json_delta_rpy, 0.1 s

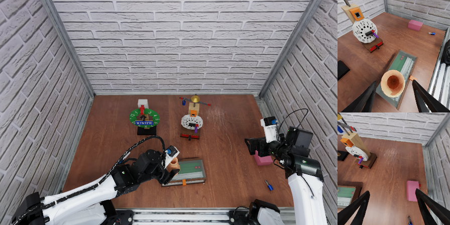R 270 -322 238, 76 16 -63, 20 -98 0, 94. L 189 41 166, 48 -64 -60, -80 -60 0, 72. Camera -108 50 896, 62 0 -79, 0 -100 0

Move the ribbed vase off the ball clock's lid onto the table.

{"left": {"position": {"x": 0.4, "y": -0.8, "z": -1.2}, "grip": 0.75}}
